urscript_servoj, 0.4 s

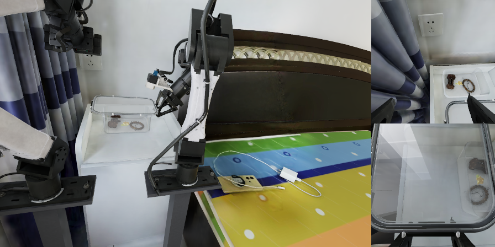R joints -12 85 61 -75 -39 -108, 229 -122 147, 1 64 -77, 100 3 4, 45. L joints -23 53 66 -49 -19 -12, 274 129 324, 84 2 -54, 1 -100 -1, 92. Camera -413 -2 431, 84 -31 -44, -28 -95 14
servoj([-0.2146, 1.4889, 1.0698, -1.3177, -0.6722, -1.8772]) # right
rq_move(129) # right
servoj([-0.3969, 0.9215, 1.1558, -0.8533, -0.3377, -0.2101]) # left
rq_move(0) # left

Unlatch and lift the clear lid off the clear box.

servoj([-0.1820, 1.5596, 0.7720, -0.9459, -0.5841, -1.8241]) # right
rq_move(255) # right
